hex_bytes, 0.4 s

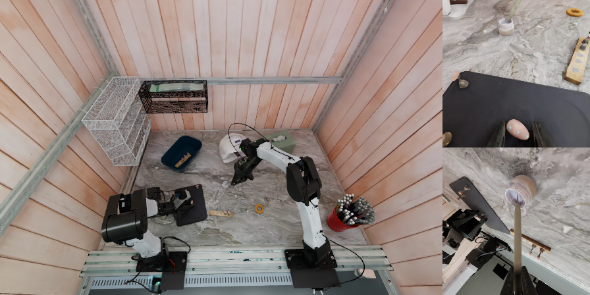R 57 779 424, -60 69 -40, 80 54 -26, 7. L -152 851 350, 82 44 37, 42 -1 -91, 29. Camera 871, 0 77 64, 100 0 0

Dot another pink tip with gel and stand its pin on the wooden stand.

800800800800800800FFF8047FD802800800800AEB
